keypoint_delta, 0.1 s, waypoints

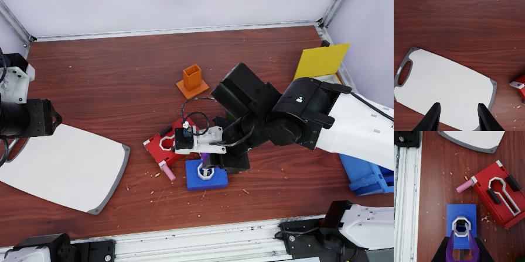R 24 465 165, -51 86 -6, -10 1 100, 27. L -319 420 233, -4 88 47, 100 -1 9, 47. Camera 617, 0 90 44, 100 0 0

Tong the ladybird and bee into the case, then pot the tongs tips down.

R500514499501502506502501497 L501500500504500501495500500
